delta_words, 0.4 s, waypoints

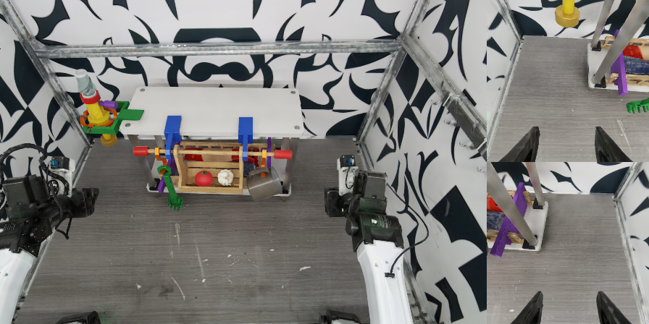R 246 644 422, 1 65 76, 100 -4 2, 54. L -418 630 416, 0 61 79, 100 -3 2, 55. Camera 889, 0 77 63, 100 1 0

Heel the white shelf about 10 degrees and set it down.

R right 17 down 17 near 29 tipnear 10 cw 4 tipleft 3 open 1 L left 17 down 29 near 29 tipnear 13 ccw 2 tipleft 1 close 1
